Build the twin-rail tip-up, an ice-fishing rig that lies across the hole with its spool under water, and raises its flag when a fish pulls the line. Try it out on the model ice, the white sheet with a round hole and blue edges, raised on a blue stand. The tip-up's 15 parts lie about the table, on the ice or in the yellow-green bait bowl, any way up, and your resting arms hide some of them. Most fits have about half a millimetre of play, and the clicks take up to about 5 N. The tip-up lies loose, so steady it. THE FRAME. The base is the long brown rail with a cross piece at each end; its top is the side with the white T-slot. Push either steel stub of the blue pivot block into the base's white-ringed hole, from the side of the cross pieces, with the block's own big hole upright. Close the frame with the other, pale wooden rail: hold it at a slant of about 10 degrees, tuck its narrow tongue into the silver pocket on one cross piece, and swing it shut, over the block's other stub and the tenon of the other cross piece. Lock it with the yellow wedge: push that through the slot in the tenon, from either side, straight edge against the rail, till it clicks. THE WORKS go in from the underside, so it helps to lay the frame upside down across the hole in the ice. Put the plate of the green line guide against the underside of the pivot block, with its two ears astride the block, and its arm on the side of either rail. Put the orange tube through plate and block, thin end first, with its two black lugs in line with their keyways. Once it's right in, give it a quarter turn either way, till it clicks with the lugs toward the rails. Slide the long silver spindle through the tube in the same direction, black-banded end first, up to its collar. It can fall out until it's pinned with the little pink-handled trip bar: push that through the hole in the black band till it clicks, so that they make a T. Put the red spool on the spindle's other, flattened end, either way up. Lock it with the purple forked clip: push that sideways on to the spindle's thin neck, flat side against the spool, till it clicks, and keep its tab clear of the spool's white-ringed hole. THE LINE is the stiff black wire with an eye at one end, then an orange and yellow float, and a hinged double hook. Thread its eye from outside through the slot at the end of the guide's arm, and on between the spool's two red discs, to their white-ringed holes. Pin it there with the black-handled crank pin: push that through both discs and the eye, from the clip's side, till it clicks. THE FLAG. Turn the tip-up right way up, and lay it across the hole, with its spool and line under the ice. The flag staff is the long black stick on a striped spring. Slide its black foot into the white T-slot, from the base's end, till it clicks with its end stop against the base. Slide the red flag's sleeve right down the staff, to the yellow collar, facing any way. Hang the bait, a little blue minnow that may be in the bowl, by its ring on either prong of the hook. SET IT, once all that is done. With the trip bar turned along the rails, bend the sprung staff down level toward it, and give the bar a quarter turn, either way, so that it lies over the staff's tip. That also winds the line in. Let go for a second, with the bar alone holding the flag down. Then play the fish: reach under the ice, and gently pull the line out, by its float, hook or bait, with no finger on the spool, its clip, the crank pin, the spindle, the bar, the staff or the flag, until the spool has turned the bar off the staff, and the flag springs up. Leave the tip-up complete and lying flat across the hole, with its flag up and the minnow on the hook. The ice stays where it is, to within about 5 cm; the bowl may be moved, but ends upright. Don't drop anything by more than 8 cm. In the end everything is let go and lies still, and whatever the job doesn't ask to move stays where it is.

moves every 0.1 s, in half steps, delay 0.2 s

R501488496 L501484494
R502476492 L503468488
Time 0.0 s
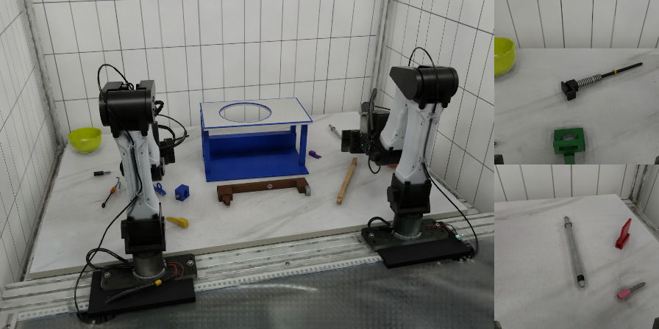C529 R584646564494526596600499507091 L428641536476525594597501525091

R502464490 L504448482
R503456488 L504434480500500500500
R502462490 L505444479490500498495
R502464492 L507454479482500496495
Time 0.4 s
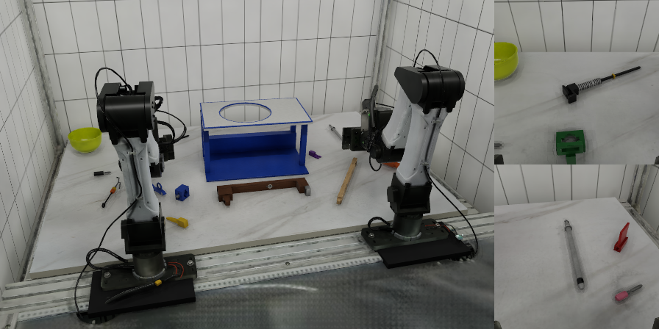C529 R584642563493525597600499507091 L428635533476524594597501525091

R500454498 L507462479477500495491
R500438502 L508472475471500493493
R497428503498500500493 L507480469465500492490
R497430503494498499493 L510482465463500490494
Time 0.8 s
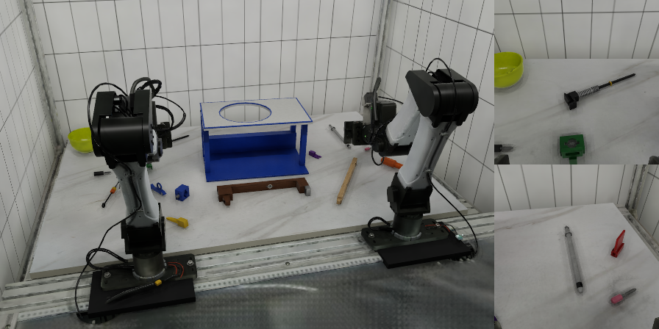C529 R585635561493526596600499507091 L429626530476530593597502524080

R493438503486498499491 L511478461463500490491
R491446504480498498494 L511478459461500489494
R483456502472494498491 L512474456459500489490
R480466500464494498494 L513472452460500487493
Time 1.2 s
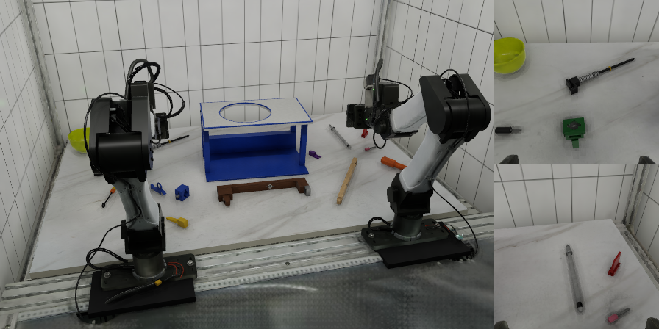C529 R584623563494527596600499507080 L430621527477544587597503524069

R473476494458492497491 L514470446458500486491
R468484489453490498494 L516470440456500486494
R469496481449490497491 L516468438454500486491
R472502471446490496494 L516472438452500485493
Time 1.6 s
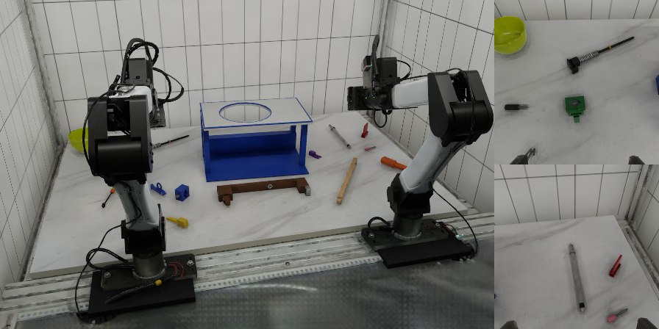C529 R582614565492540591600498510069 L431613522480559578597502524057

R473498457446490496491 L517478434448500486500
R475492449448490496494 L518478428448500486500
R477488437448492496491 L519474426448500486500
R481488430448492496494 L518472422448500484500
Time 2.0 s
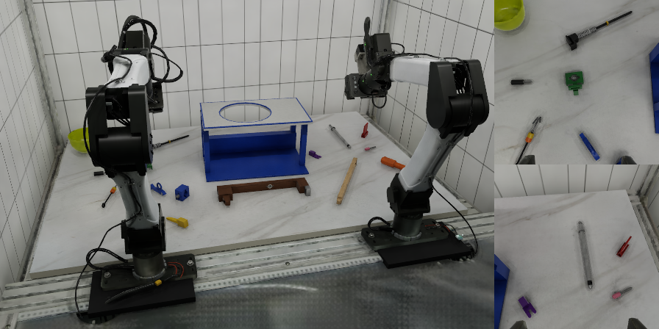C529 R578610563490560580599498514058 L433606516483575564597502523051

R485486419446492494495 L517476426452500485500
R490484410446494494500 L516480428454500486500
R493484402446494492500 L515488434459500489500
R497488403450494493500 L511490443465498490500
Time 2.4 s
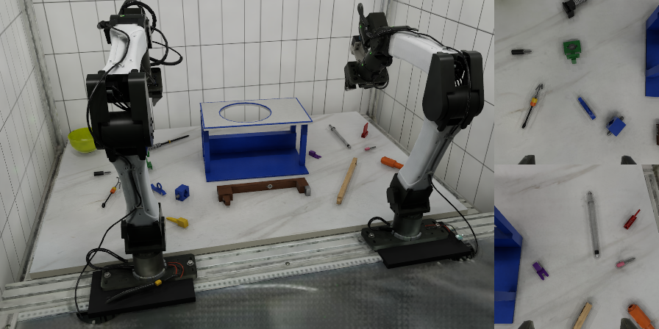C529 R576604555490575565598499517051 L435599510489587549598501521051

R500496416458496495500 L507494452473498492500
R503498425464496496500 L504498462483498494500
R501498433470498497500 L502500472488496497500
R499492442474498498500 L500498480492498498500
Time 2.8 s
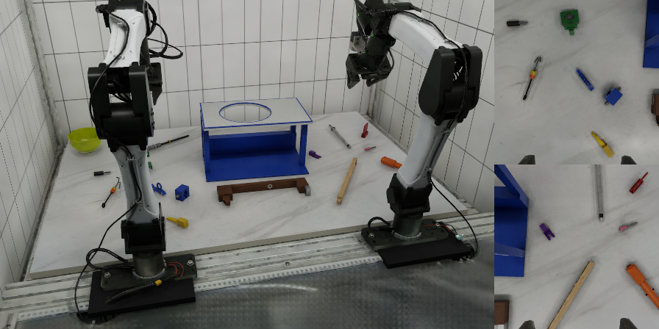C529 R576601545491586550598499520051 L436597505492592538598501520051

R497490450480498500500 L501496486
R497492458482498498500 L501494488
R498494463484498498500 L500494490
R497492467486498499500 L500494492
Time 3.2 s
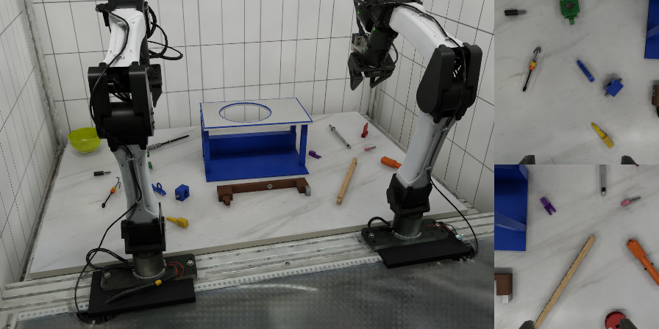C529 R576599539493591542598499520051 L437598504492593535598501520051

R499490469488498499500 L500494492
R499490469488498499500 L500494492
R498492473489498502500 L500494492
R495496478491498502500 L500494492
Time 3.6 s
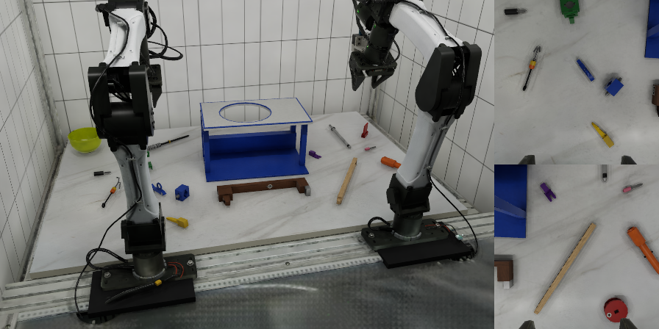C529 R577598536494593537598498521051 L437598503492593535598501520051

R493498484493498503500 L500494492
R494496488 L499494494
R494496490 L499496496
R494494490
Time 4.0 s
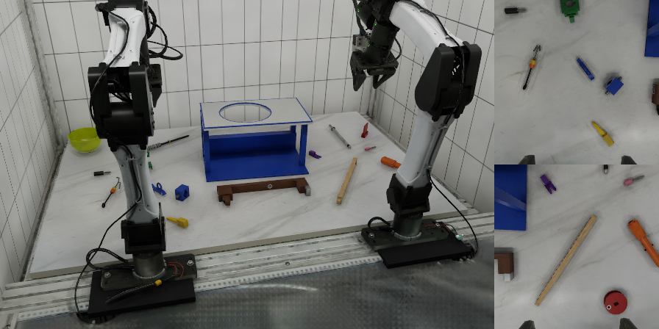C529 R577598535494594535598499521051 L437597503492593535598501520051

R494494490
R494494490
R494494492
R494494492
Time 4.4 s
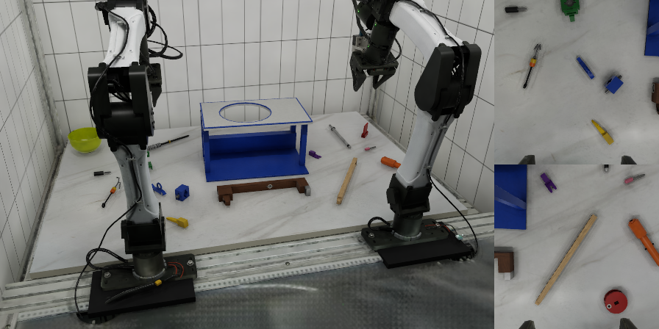C529 R577598535494594534598499521051 L437597503492594534598501520051

R495496493
R495498493
R495498493
R495498493
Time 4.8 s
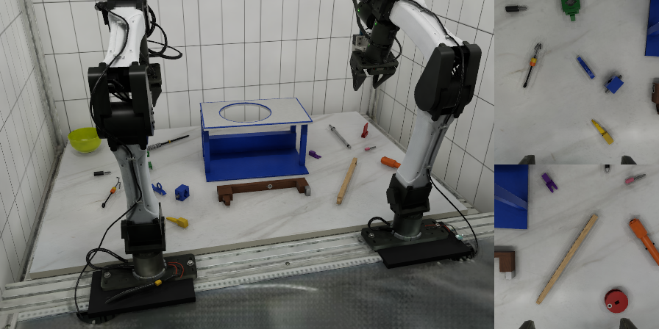C529 R576598534493594534598499521051 L436597503492594534598501521051

R495498495
R495498495
R495498495
R495498495
R495498495
R497498495
R499498496
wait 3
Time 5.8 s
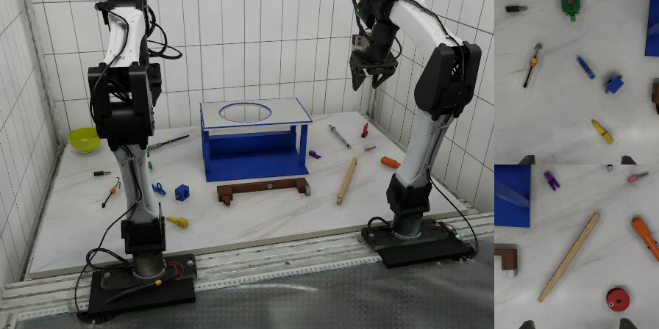C529 R576597534493594534598500522051 L436597503492594534598501521051

hold
R488508491501494496500
R477518483499486494500
R466532470496478489500
R465540463497474485500
R459546464500470482500
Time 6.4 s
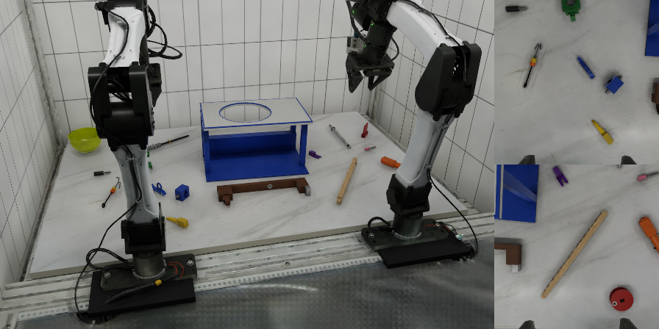C529 R571600531491595530596500529051 L436597503492594534598501521051

R456548470502466480500
R472534486505478485500
R471534493505476485500
R462540494506472483500
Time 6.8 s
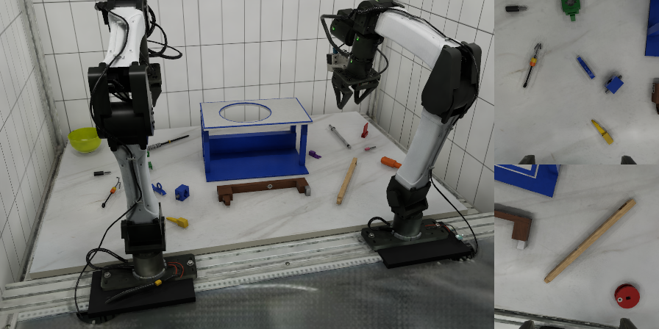C529 R564607524493597525589495546051 L437597503492594534598501521051

R468536495503476486500
R464542496502472484500
R458548497502468480500
R466542496502472482500
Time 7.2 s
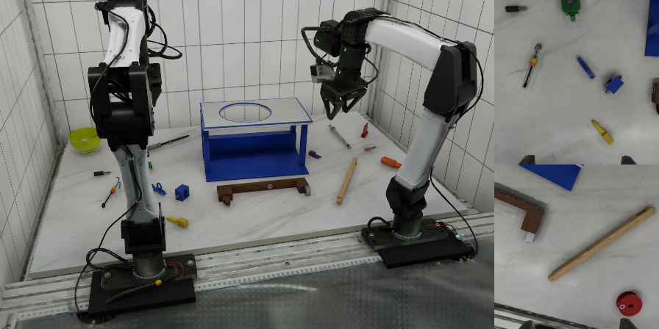C529 R557612521495597523581490558051 L437597503492594534598501521051

R460548495500470480495
R457548499502468480495
R444558494501458478500
R438566492499456475500
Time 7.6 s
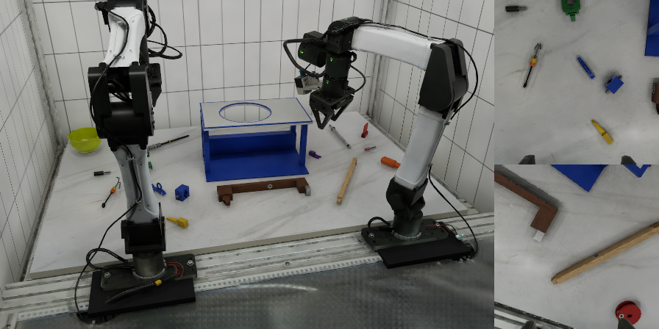C529 R549618518499598521569485571047 L437597503492594534598501521051

R463548500502468482500
R463546502502468482500
R459546501502464480500
R465540500502470482500
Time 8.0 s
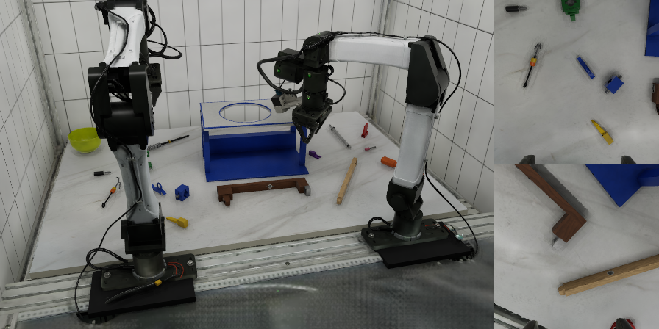C529 R540626516503598519554482583047 L437597503492594534598501521051

R456544503502466482500
R450538505504464484500
R459526507505470487500
R454534506504466484495
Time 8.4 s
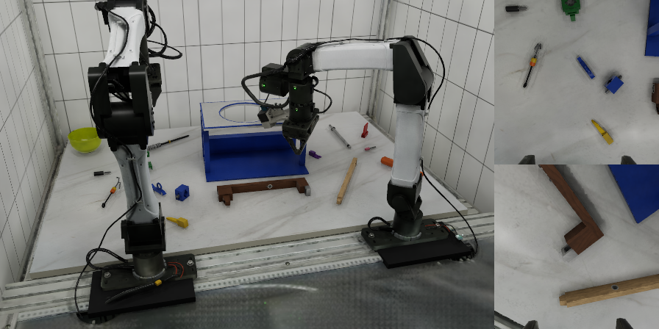C529 R532633514509598517538481591047 L437597503492594534598501521051

R449538507502462482495
R461530510501468486500
R457540507500466482500
R455542508500462482500
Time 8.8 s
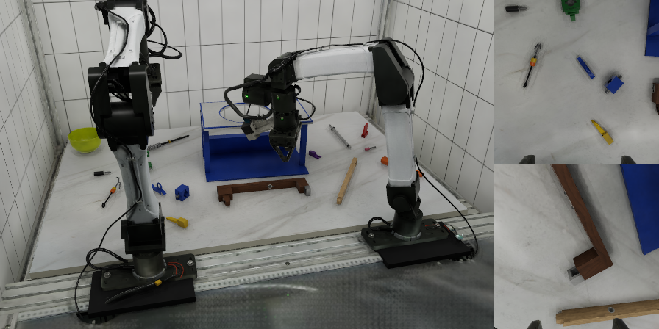C529 R523639514511598518521480596042 L437597503492594534598501521051

R462532506502468484500
R462540506500464482500
R465538511500466482500
R466532513502468484500
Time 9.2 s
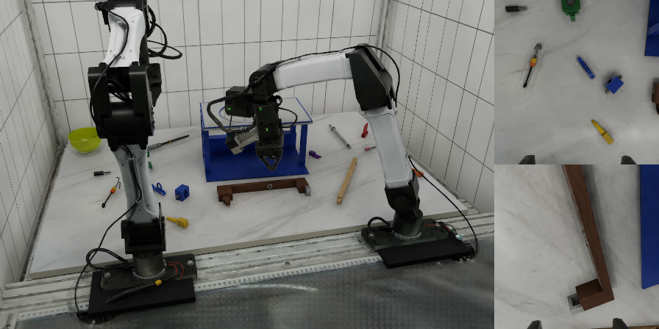C529 R516645514514597518508481598042 L437597503492594534598501521051

R472532514500472482500
R480528516500474484500
R481522520502476484500
R493520515500480484500
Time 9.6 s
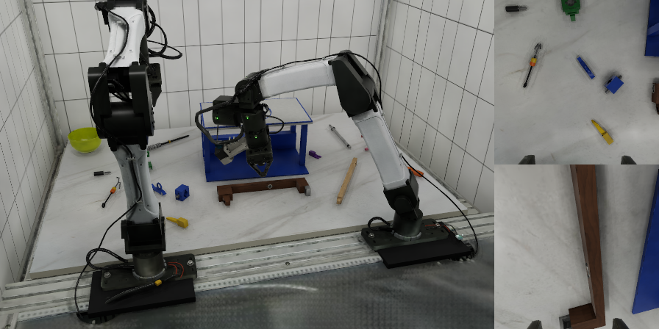C529 R509650515516597519494481598042 L437597503492594534598501521051

R499518512500482484500
R504516511499484485500
R506516512499486485500
R506516512500486484500
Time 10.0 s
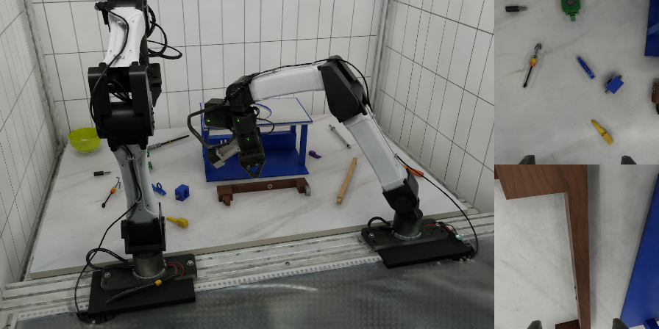C529 R504652517516597520486482597042 L437597503492594534598501521051

R506518512502488484500
R510518510500488484500
R515514507499490485500
R515508505501492488500
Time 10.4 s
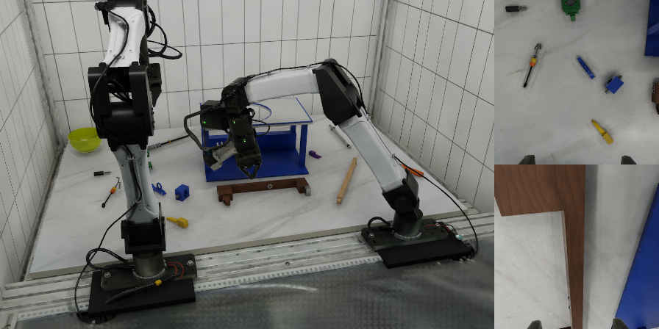C529 R502654518517596521482482597042 L437597503492594534598501521051

R517506506501494488500
R517506506501496488500
R518506504501496488500
R518508504501496488500
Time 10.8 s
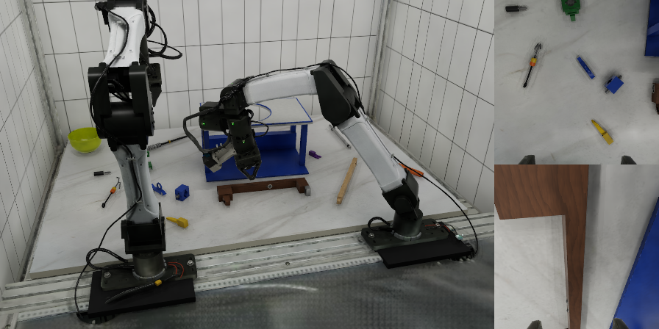C529 R502654519517596521480483596042 L437597503492594534598501521051

R520510504501496488500
R520510504501496488500
R518510504501496488500
R520510504501496488500
R520510504501496488500
R518510504501496488500
R520510504501496488500
R520510504501496488500
R518510504500496490500
R518510504500496490500
R518510504501496488500
R518510504501496488500
R518510504500496490500
R518510504500496490500
R518510504501496488500
R518510504501496488500
R518510504500496490500
R518510504500496490500
R518510504500496490500
R523530509501496488500
R524546512501496488500
R524550512500496490500
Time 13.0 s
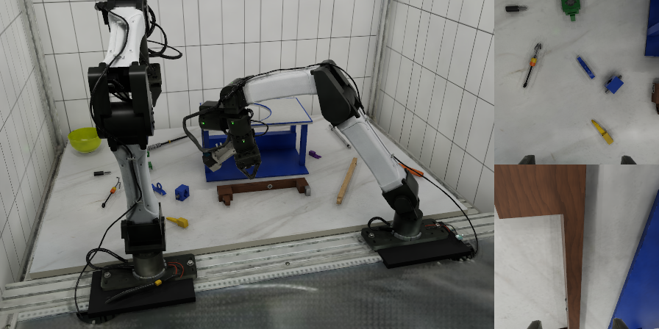C529 R502654519518596521480483596042 L437597503492594534598501521051

R519548515502498492500
R515542516
R513534515
R515534516
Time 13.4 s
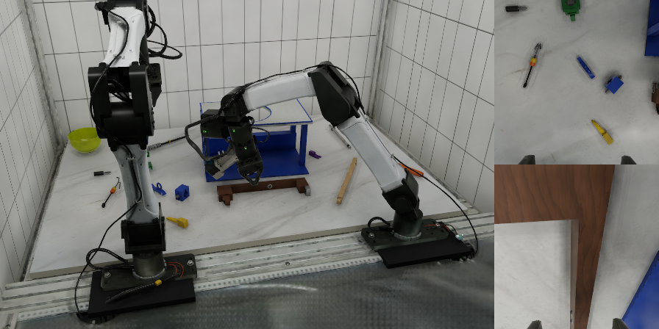C529 R503660518520596521478483596042 L437597503492594534598501521051

R515532516
R517534514499498494500
R517532514499498494500
R518532512499498494500
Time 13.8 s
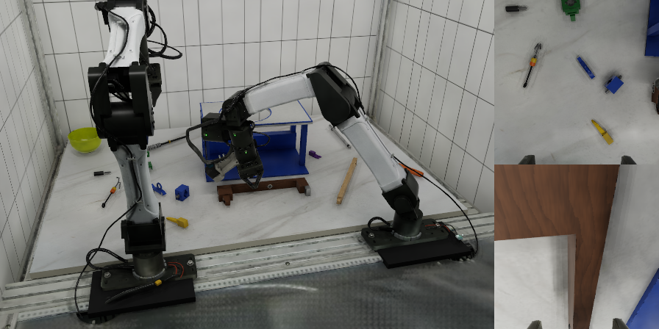C529 R504662519519596521478483596042 L437597503492594534598501521051

R518532512499498494500
R518528510499498494500
R517524508499500494500
R517520508499500494500
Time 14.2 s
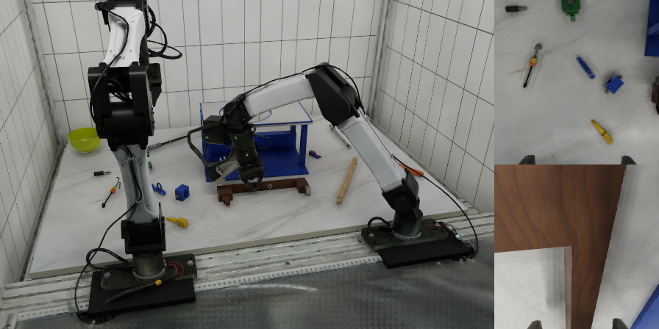C529 R504665520518596522477483596042 L437597503492594534598501521051

R517516506500500492500
R517516506500500492500
R517516506500500492500
R517516506500500492500
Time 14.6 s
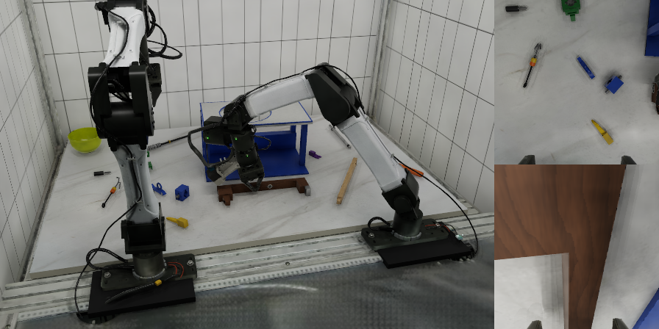C529 R504665520518596522477483596042 L437597503492594534598501521051

R517516506500500492500
R517516506500500492500
R517514506499500494500
R514508503
R508502502
hold
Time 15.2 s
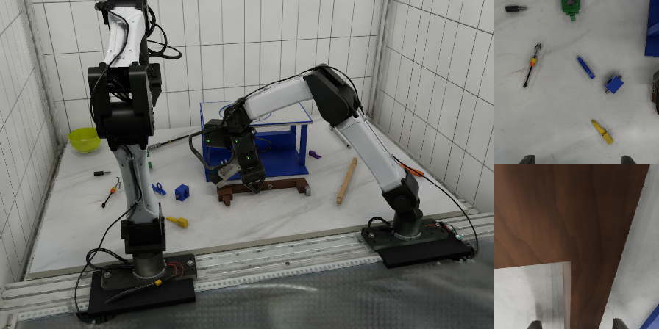C529 R506667521521595521477484596042 L437597503492594534598501521051

R500500500500500500460
R500500500500500500460
R500500500500500500481
R500502498500500500487
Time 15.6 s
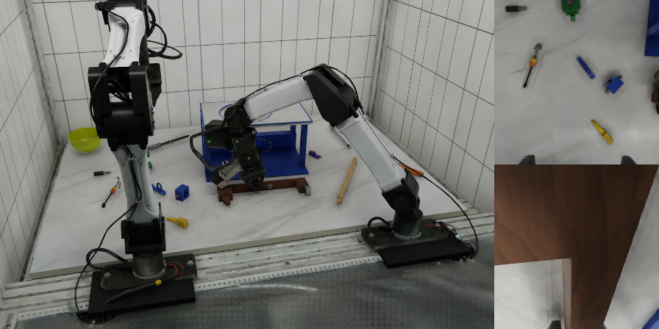C529 R506667521521595521477484596017 L437597503492594534598501521051

R500502498500500500487
R500502498500500500487
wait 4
R500480498 L492510506500492500500
R499458496 L485518513500484498500
R509434496500504502490 L474532525500474498500
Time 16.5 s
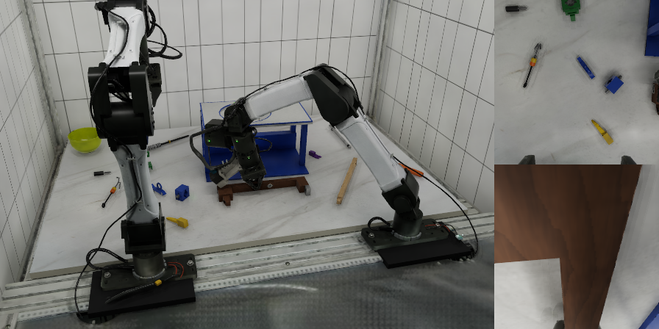C529 R506667521521595521478483596014 L436597503492594534598500521051

R522418495500510502489 L466544531498466498500
R538400494501516506489 L461552538498460498500
R548382496501524513489 L456552541500456498500
R544384497503524515490 L462542534502462500500
